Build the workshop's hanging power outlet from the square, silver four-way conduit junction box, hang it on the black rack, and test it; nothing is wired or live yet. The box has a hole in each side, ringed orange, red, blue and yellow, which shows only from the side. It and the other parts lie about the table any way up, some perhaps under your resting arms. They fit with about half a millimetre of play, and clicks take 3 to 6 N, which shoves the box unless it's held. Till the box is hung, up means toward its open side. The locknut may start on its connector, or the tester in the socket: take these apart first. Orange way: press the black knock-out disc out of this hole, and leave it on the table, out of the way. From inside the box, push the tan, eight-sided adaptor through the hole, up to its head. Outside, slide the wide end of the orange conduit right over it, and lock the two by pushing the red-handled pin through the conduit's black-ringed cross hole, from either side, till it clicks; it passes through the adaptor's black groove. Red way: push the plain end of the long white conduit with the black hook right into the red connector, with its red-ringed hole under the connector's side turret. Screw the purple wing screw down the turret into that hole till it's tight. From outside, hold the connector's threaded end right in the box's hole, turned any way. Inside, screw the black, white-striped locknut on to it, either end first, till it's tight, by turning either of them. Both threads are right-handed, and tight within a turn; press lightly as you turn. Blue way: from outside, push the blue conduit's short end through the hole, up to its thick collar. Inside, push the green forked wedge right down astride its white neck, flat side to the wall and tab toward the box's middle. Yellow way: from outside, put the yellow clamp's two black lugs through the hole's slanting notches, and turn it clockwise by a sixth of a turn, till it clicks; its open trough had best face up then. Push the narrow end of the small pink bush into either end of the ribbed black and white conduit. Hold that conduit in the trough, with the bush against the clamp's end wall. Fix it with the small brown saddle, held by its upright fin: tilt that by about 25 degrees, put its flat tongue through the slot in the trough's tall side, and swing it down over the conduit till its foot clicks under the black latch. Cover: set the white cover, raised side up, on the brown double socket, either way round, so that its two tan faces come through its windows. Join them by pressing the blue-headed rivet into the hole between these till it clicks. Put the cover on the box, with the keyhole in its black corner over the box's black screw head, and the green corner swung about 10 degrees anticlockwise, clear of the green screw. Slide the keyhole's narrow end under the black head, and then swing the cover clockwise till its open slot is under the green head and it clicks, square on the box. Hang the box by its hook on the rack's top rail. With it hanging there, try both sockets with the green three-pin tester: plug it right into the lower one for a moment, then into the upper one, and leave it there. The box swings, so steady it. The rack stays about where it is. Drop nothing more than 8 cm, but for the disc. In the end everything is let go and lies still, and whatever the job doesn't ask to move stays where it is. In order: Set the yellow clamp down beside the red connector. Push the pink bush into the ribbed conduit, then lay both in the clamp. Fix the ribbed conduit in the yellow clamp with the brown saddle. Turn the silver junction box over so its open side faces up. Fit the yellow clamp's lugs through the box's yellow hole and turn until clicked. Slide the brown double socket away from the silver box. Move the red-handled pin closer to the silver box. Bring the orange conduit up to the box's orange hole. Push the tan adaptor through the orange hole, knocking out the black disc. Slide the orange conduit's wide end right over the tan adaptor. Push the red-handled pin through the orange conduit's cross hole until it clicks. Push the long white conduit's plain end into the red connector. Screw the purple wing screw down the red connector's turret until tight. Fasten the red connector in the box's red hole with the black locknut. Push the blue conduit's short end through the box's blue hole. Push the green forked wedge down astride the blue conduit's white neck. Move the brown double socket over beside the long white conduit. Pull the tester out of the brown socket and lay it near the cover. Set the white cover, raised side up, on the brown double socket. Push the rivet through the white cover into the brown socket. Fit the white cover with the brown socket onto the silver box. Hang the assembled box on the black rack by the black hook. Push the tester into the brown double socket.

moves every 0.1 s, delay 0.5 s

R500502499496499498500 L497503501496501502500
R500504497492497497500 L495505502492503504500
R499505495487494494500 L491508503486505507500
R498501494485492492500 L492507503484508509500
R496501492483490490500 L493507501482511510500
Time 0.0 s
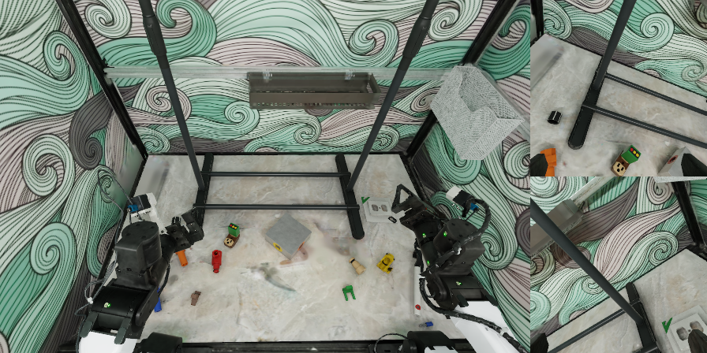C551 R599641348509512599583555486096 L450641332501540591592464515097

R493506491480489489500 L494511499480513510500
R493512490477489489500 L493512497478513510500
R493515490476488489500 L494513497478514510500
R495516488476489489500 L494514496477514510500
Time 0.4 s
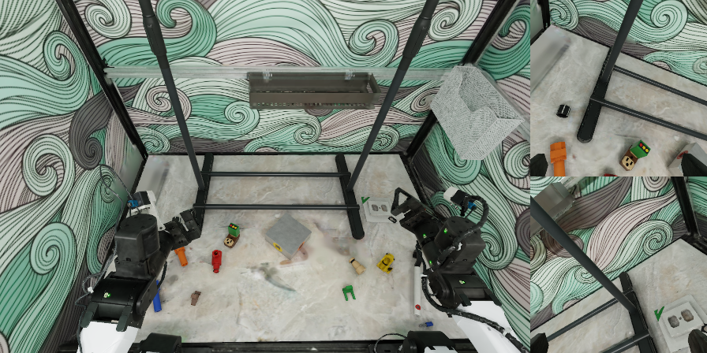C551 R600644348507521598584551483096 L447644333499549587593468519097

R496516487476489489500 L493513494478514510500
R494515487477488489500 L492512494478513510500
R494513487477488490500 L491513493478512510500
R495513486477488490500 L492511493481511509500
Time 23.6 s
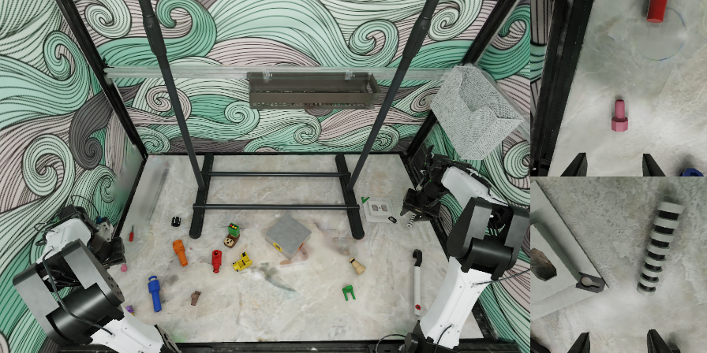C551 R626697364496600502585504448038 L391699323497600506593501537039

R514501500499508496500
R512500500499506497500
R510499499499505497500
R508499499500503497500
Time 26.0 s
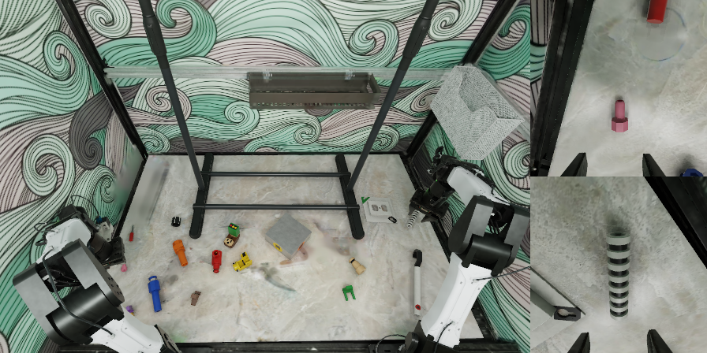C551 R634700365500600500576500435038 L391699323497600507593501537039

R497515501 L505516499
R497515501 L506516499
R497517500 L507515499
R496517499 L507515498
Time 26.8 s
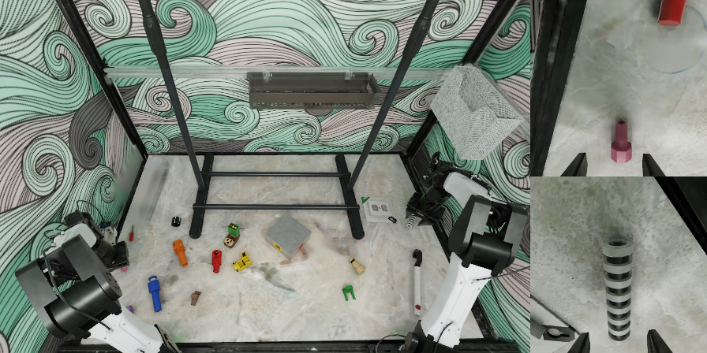C551 R634705365501600502576501435038 L391707323496600508593501537039

R496512498497498501500 L508507496
R496512498497498501500 L508507496498501498500
R496511498498498501462 L507505497498501498461
R497508498498499501462 L504503498499501499461
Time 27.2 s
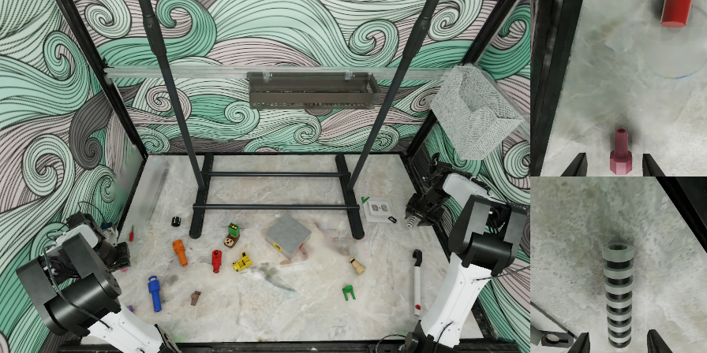C551 R634706365501600503576501435038 L391708324495600508593501537039

R499503499499499501483 L502502499500500499484
R499503499500499501484 L502501499500500499486
R499503499500499501484 L502501499500500499486
R498503499 L502501499500500499486
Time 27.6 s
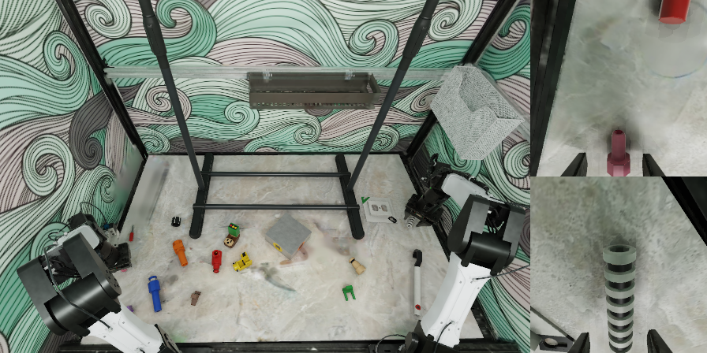C551 R634708365500600502576501435028 L391709324496600508593501537028

R499503499 L502501499
R498503499 L502501499
R499503499 L502501499
R499502499 L502501499
R499502499 L502501499
R499502499 L502501499
R498503499 L502501499
R498503499 L502501499
R499502499 L502501499
R499502499 L502501499
R498493499 L502492499
R498484499 L502482498
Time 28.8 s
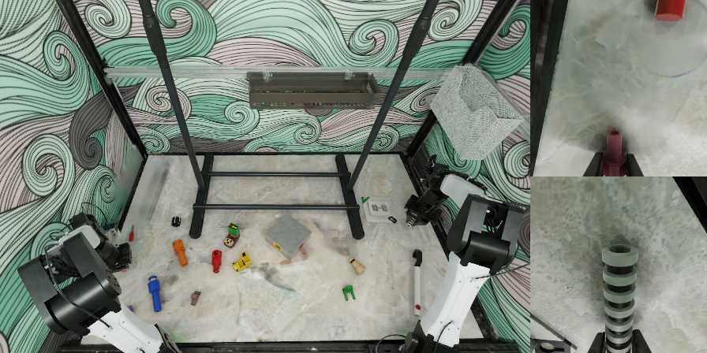C551 R634709365501600501576500436017 L392710324496600508593501536015

R499476499 L502475498
R499468499 L502467499
R494469500503497499490 L510466502501503500490
R489473499505493498490 L520469502500507499490
R483476496507489497490 L534475498499510496490
R482473498511487495490 L541479495497512494490
R485472502513487495490 L541482493497512493490
R488472506515487494490 L544484490496513493490
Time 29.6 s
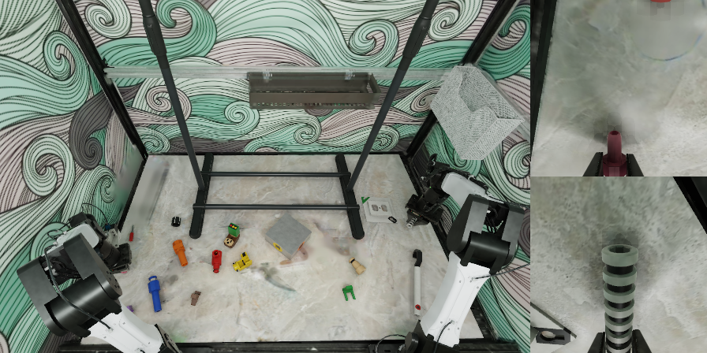C551 R633707364500600499577500436017 L393707322499600505593499536015

R488475507515486494490 L545485489496513492490
R486477505515485493490 L547485488495514492490
R492477507513489494490 L533487491497510494490
R492476508513489494490 L534487490497510494490
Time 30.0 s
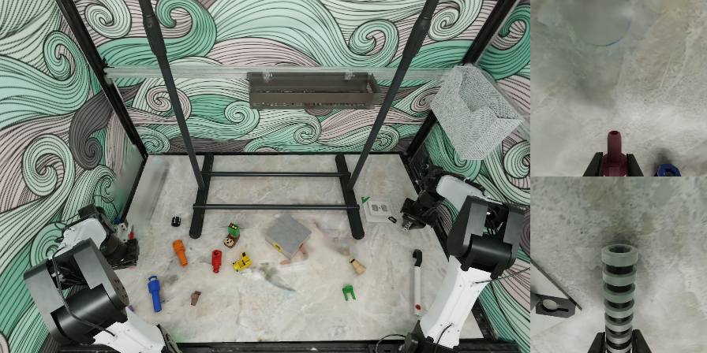C551 R627706359500600498583499444017 L403701323502600504596497527015

R492476509514489494490 L537487489497511494490
R487478504514487494490 L545486489496513493490
R491477507512489495490 L534487491497509494490
R491477509513489494490 L533488490496508493490
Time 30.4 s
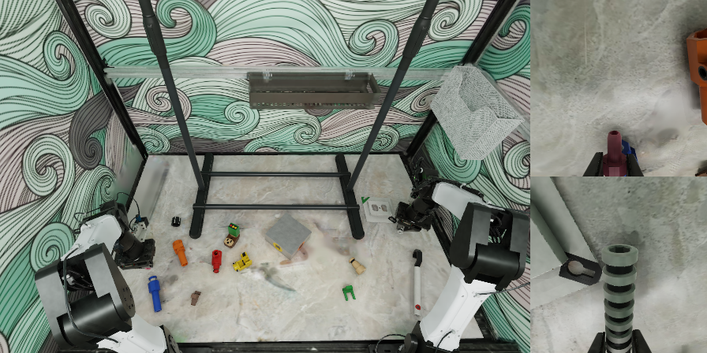C551 R620705357502600506590501456017 L417699322510600498599491514015

R491478509514489494490 L536488489496509493490
R486479503514487494490 L544487489495511492490
R490478507513490495490 L534488490496508494490
R491477510514490495490 L533488490496507493490
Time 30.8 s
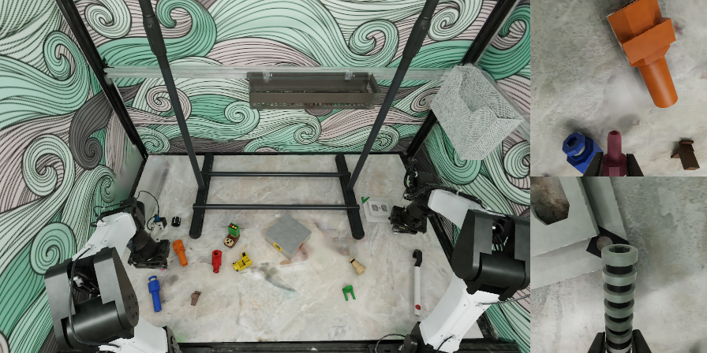C551 R616704355503599512595501468017 L429698320514599493599486501015

R490478510515489495490 L535488490496507493490
R485479505515487495490 L543487490495510492490
R490478507513490495490 L533488491496507494490
R490477510514489495490 L533488492496507493490
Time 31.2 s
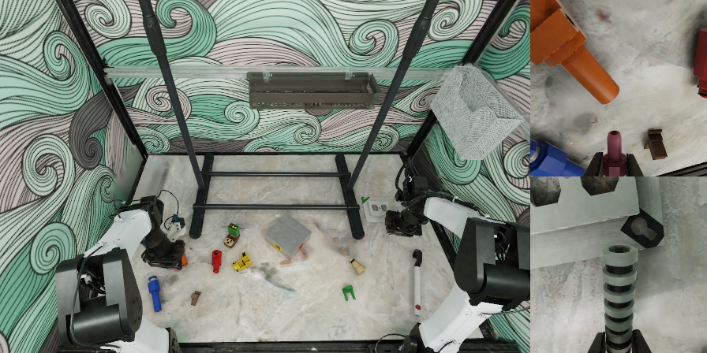C551 R611704353504598517598500479017 L440697319519597487597480489015

R489478510514489495490 L535489494495508493490
R484480505514487495490 L543489494495510492490
R489479508513490496490 L533489496496507493490
R489478509514490496490 L533489495495506493490
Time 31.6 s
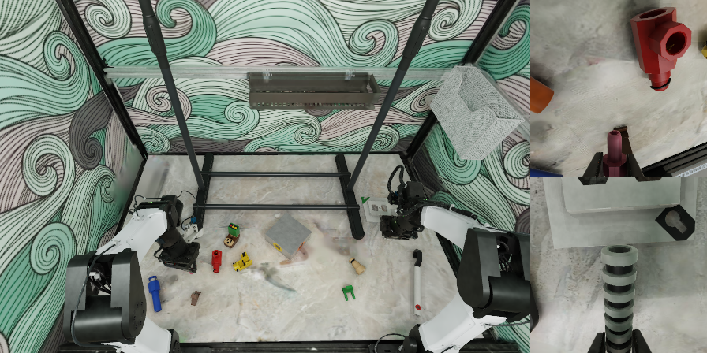C551 R606703351504597524600498491017 L452696317523595481594473479015

R488479509515489496490 L536489495495507493490
R483480506515487496490 L544489495494510492490
R488479509514490497490 L534490495495508493490
R489478511514491497490 L533489495495507493490
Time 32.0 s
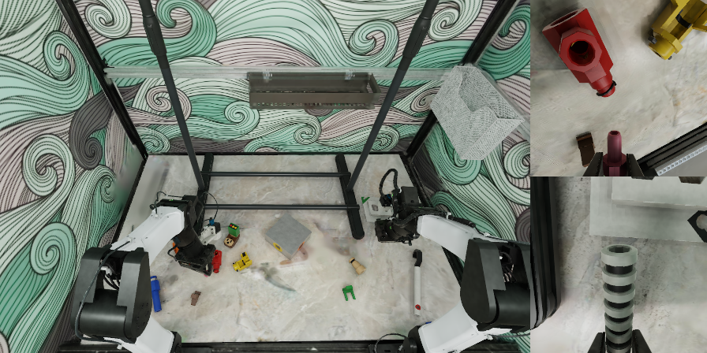C551 R601703349504596529600495503017 L463695315525593475589467469015

R489479511514490497490 L535489494494508493490
R484480507514488497490 L543489494494510492490
R489480509513491498490 L533490494495507494490
R489479509514492498490 L533490494494507493490
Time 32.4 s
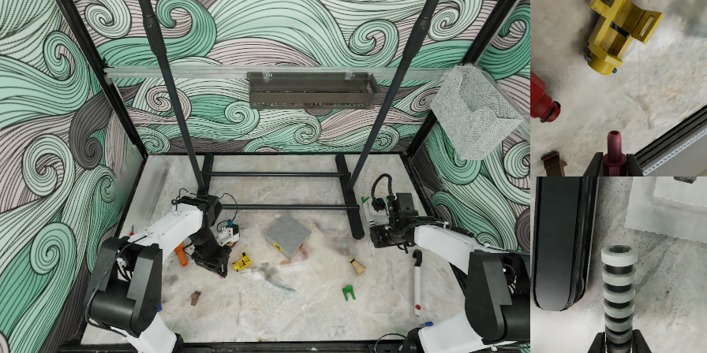C551 R596703347502594535599492515017 L475695313528591468583461461015

R487479510514491498490 L535490494494508493490
R483480507514489498490 L543491494494511492490
R478479506516485497490 L547492493493512492490
R474479505518483496490 L546493493493511492490
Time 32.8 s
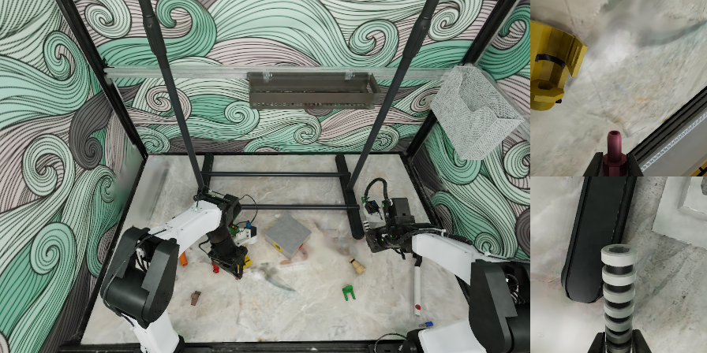C551 R592703345500592540596489526017 L486694312529588462576455454015

R470479504519480496490 L537495500494507493490
R469478505520479496490 L529496504496504495490
R469478506520479496490 L516494504497502497490
R468477506521479496490 L508492501497501498490
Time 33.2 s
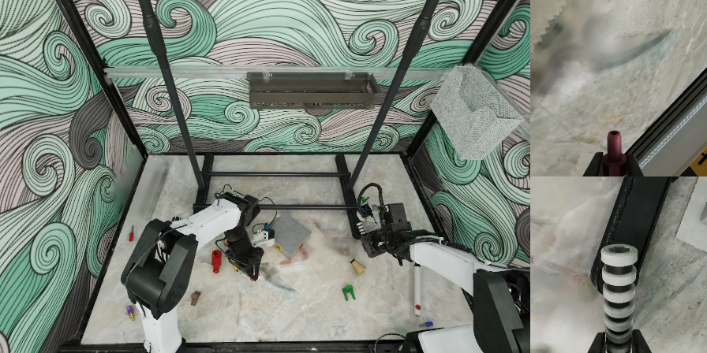C551 R587703343498590544592485535017 L498695311529585455568449448015

R467477506521479497490 L503491498497500498490
R466477505521479497490 L502491497497500499490
R466477505521479498490 L502491498
R465477505521479498490 L502491498
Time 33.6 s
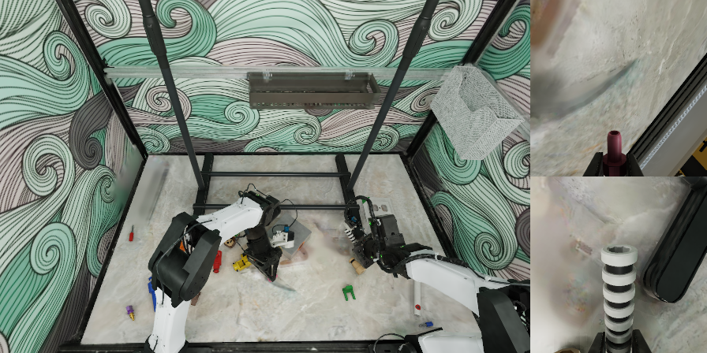C551 R579703340492586550583479551017 L509696312529582450562444445015

R465476505521479499490 L502493498
R464476505521479499490 L501496498
R463476505521479499490 L500498498
R462477504521479499490
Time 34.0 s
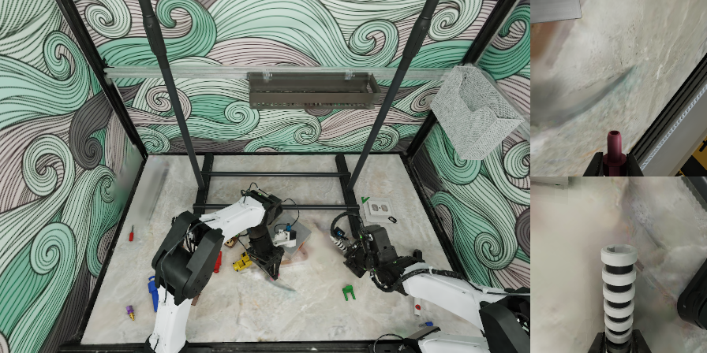C551 R568704335482581556565467568017 L510696312530581450561443445015

R462479503520479499490
R463481502519479499490
R463482502518479500490
R462481501518479501490
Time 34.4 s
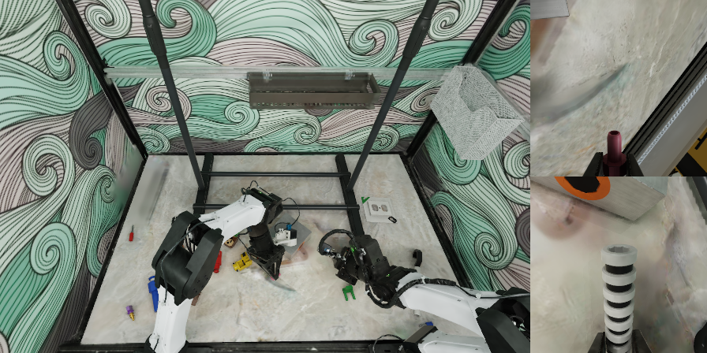C551 R558704331472576559545456578017 L511694312530580448561442446015

R463481500518479501490
R464481500517480502490
R471480502514486504490
R474480503512488504490
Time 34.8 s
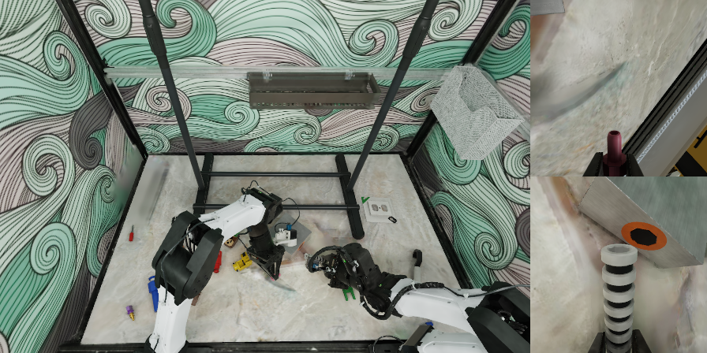C551 R548704328461570559523445580017 L511694312530580448561442446015

R475480502511489504490
R476481502510489504490
R476481502509489505490
R479480505509492506490
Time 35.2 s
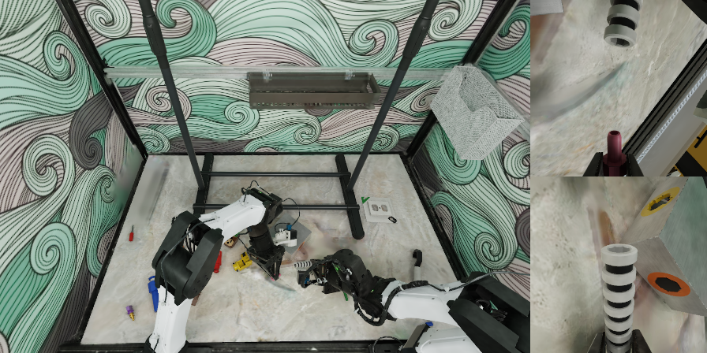C551 R540705325453567558504436577017 L511694312530580448561442446015

R479479505509492507490
R478479505508493507490
R478479505508493507490
R478479504508493506490
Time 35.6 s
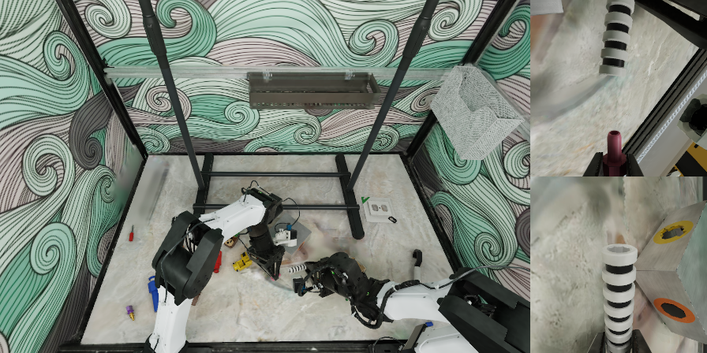C551 R536706323449565556493432573017 L511694312530580448561442446015

R480478506507494507490
R482477508507496508490
R484476509506497508490
R485477509506498508490
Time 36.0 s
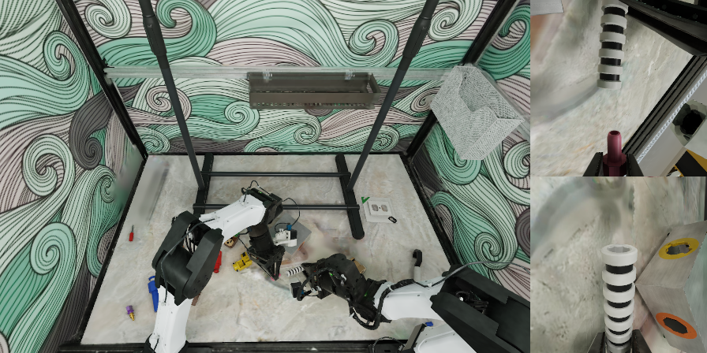C551 R533706322446564554488430571017 L511694312530580448561442446015

R485477509505498508490
R485477509505499508490
R487479508505499507490
R492484505504499506490
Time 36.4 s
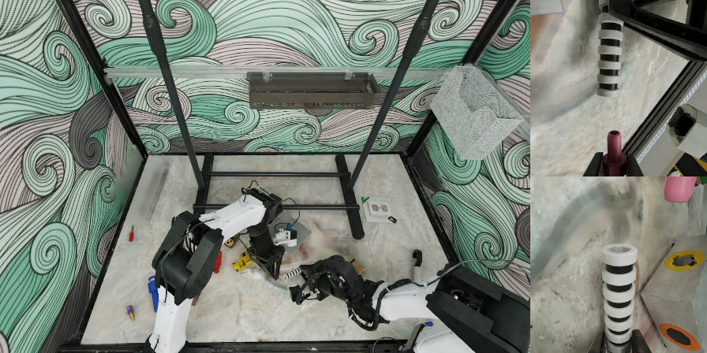C551 R532707321445564553484429569017 L511694312530580448561442446015

R496490502502500504490
R498493501
R500497501
hold
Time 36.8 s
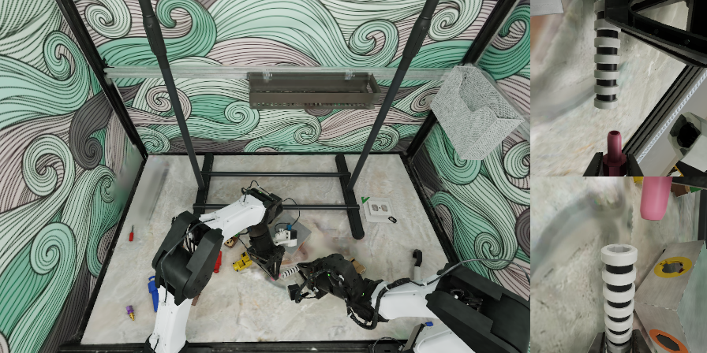C551 R530705323442561554485427567017 L511694312530580448561442446015

hold
hold
R501502500
hold
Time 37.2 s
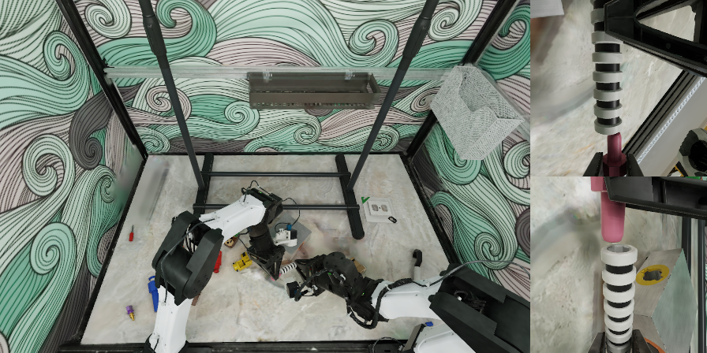C551 R528701324439557555488425565017 L511694312530580448560442446015

hold
hold
hold
hold
hold
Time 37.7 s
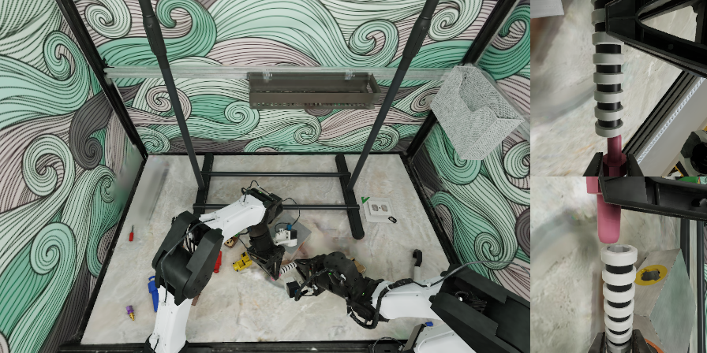C551 R528701324439557555488425565017 L511694312530580448560442446015

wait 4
L499500503501499499490
L498500505
L498500506502498498490
L498499506502498497490
L498499505
L497499503
L497498502
L497498502
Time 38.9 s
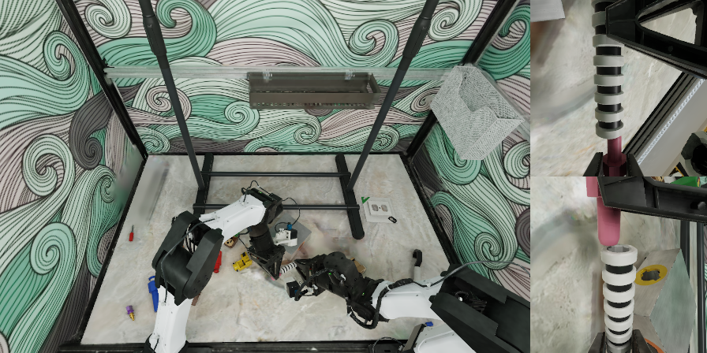C551 R528701324439557555489425565017 L511694312531580448560442446015

L498498501
L498497499
L500497499
L501496499
